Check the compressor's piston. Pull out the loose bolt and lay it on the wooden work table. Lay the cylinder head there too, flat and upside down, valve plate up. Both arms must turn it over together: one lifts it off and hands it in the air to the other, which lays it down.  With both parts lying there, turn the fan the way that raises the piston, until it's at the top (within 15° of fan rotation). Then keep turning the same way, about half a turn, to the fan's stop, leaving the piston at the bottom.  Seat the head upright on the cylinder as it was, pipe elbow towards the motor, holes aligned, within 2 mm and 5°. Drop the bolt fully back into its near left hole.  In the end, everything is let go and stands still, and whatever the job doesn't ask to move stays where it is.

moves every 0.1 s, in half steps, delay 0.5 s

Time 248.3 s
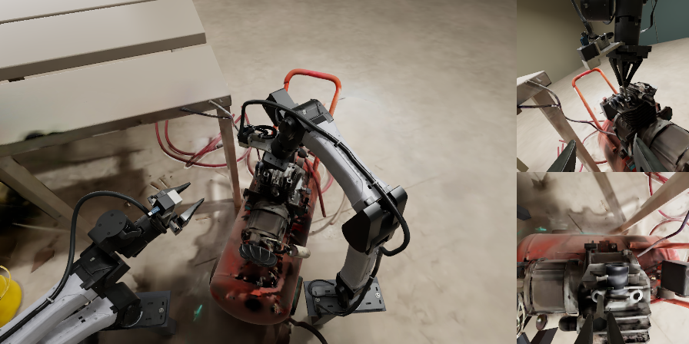C556 R505666372466593517530493595010 L463651343572498570566534433046

R500494494
R500494494
R500494494
R500494494
R502494494
R499494496
R499494496
R499494496
R499494496
R499494496
R499494496
R499494496
R499494496
R501494496
R501494496
R499492498
R499492498
R499492498
R499492498
R499492498
R499492498
R499492498
R499492498
R498492499
R499492502
R499492502
R499492502
R499498504499500502491
R496504505498500499491
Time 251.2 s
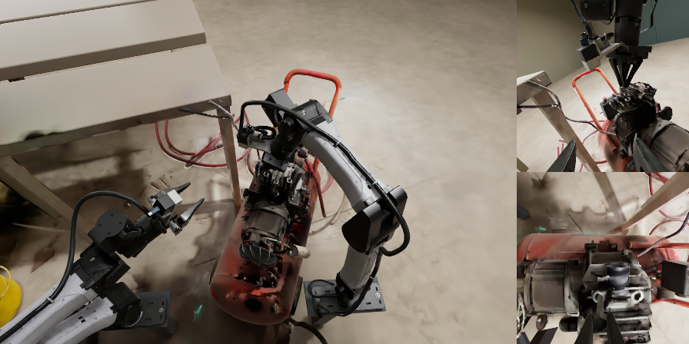C556 R505666371467593517530493595010 L463651343572498570566534433046

R496504505
R496508505
R496512505496502499491
R499518504
R498520506495500496491
R498522506495500496491
R498526506493500496491
R498520506
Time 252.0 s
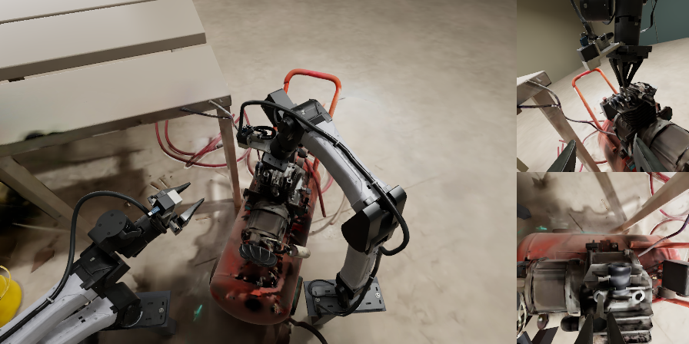C556 R505666371467593516530494595010 L463651343572498570566534433046

R498516506
R498512506
R499510504
R499510504
R499510504
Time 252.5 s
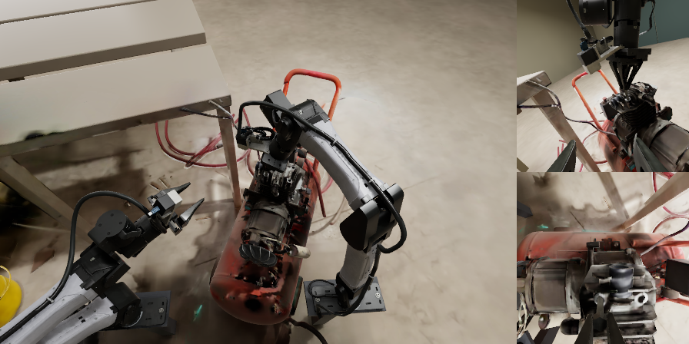C556 R505668371469594514530496595010 L463651343572498570566534433046

R499510504
R499510504
R499510504
R499510504
R499506504
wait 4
R499500502502500501514
